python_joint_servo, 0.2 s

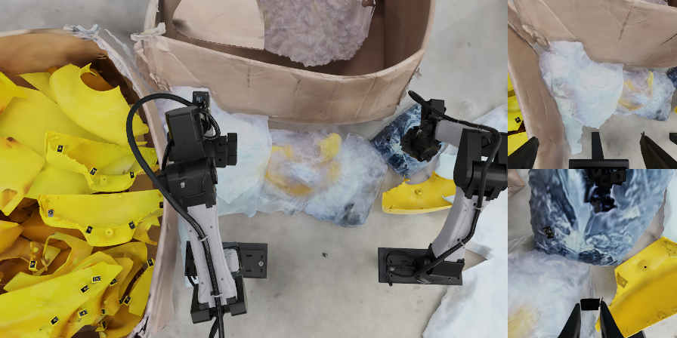R joints -4 138 72 -27 0 26, 358 -289 163, -5 1 -100, -50 -86 2, 16. L joints 13 76 98 -85 7 11, 268 305 617, 48 -1 -88, 0 -100 1, 92. Camera 58 195 1504, 17 1 -99, 3 -100 0
right.servo_j([-0.075, 2.402, 1.252, -0.473, 0.006, 0.454])
right.gripper.move(0.016)
left.servo_j([0.219, 1.326, 1.709, -1.481, 0.125, 0.194])
left.gripper.move(0.092)

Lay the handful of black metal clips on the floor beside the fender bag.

right.servo_j([0.004, 2.301, 1.081, -0.375, 0.010, 0.351])
right.gripper.move(0.012)
